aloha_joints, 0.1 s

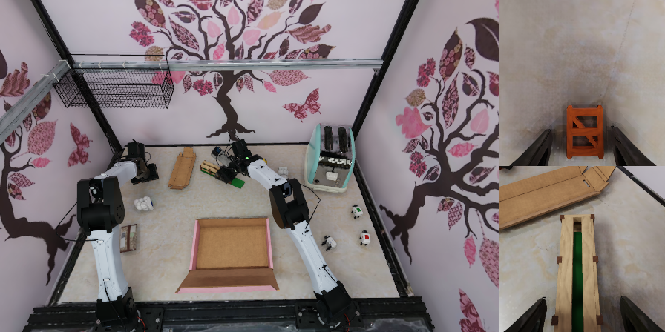R joints 27 155 133 -27 -24 -24, 565 48 29, 37 64 -68, 86 -50 0, 72. L joints 7 134 101 -26 -6 -8, 558 377 13, 49 15 -86, 28 -96 -1, 58. Camera -143 -54 879, 65 -2 -76, -3 -100 0
[0.114, 2.337, 1.755, -0.461, -0.096, -0.144, 0.62, 0.471, 2.697, 2.316, -0.464, -0.427, -0.425, 0.77]

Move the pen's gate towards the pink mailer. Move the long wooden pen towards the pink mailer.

[0.115, 2.352, 1.760, -0.458, -0.084, -0.143, 0.59, 0.471, 2.697, 2.316, -0.463, -0.427, -0.424, 0.73]
